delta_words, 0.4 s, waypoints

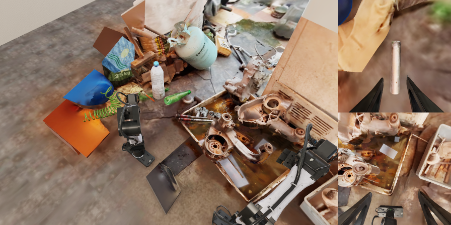R 502 831 348, 27 88 38, 78 3 -62, 92. L -263 1115 810, -32 83 46, 94 25 22, 45. Camera 1150, 0 80 60, 100 0 0

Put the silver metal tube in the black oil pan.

R right 0 L left 5 down 18 away 4 tipnear 1 cw 1 close 1
